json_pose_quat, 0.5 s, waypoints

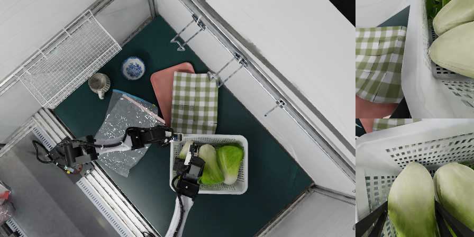R 399 -66 82, 27 33 -90, 62 -78 -10, 88. L 437 60 45, 62 -43 -66, -66 -73 -14, 8. Camera 420 9 1398, 6 8 -100, 74 -67 -1
{"right": {"position": [0.399, -0.066, 0.082], "rotation": [0.118, -0.925, -0.310, -0.188], "gripper": 0.088}, "left": {"position": [0.437, 0.060, 0.045], "rotation": [0.086, 0.839, -0.355, 0.403], "gripper": 0.008}}

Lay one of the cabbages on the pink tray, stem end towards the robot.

{"right": {"position": [0.406, -0.061, 0.075], "rotation": [0.116, -0.924, -0.303, -0.202], "gripper": 0.087}, "left": {"position": [0.426, 0.094, 0.127], "rotation": [0.121, 0.832, -0.303, 0.448], "gripper": 0.000}}
